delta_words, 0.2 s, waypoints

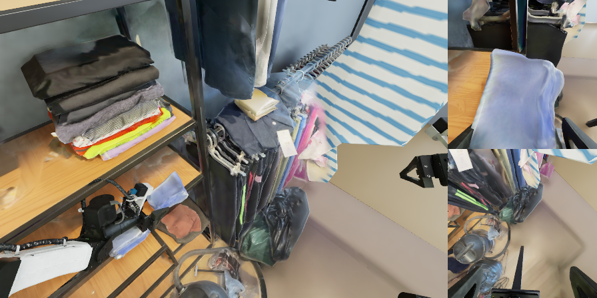R 484 412 283, -3 89 46, 100 2 5, 94. L -225 644 325, 57 42 71, 79 -2 -62, 82. Camera 727, 0 75 66, 100 0 0

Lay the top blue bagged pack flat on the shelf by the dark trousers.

R right 0 L right 14 down 1 away 37 tipaway 1 ccw 6 close 41
